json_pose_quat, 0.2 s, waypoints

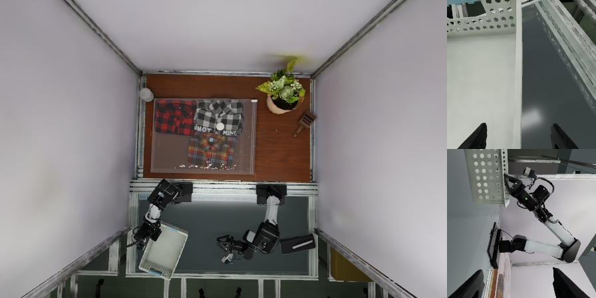R -300 32 105, 20 98 1, -2 -1 100, 68. L -293 446 62, -68 16 -72, 35 93 -12, 63. Camera 187 14 1387, 5 0 -100, 2 -100 0
{"right": {"position": [-0.300, 0.032, 0.105], "rotation": [0.080, 0.065, 0.700, 0.707], "gripper": 0.068}, "left": {"position": [-0.293, 0.446, 0.062], "rotation": [0.374, -0.189, -0.908, -0.010], "gripper": 0.063}}

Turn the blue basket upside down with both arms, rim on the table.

{"right": {"rotation": [0.084, 0.071, 0.699, 0.707]}, "left": {"position": [-0.295, 0.447, 0.064], "rotation": [0.380, -0.187, -0.906, -0.012], "gripper": 0.062}}
